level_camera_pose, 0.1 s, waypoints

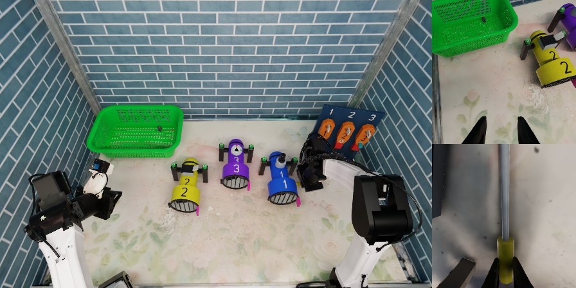R 339 865 501, 3 96 28, 19 27 -94, 16. L -301 660 349, 23 68 69, 95 1 -32, 33. Camera 886, 0 78 63, 100 0 0
R585716375503596528519527406016 L425665337523568569595501468033

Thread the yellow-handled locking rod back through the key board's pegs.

R587701373503596528519527406000 L425665337522568569595502468033
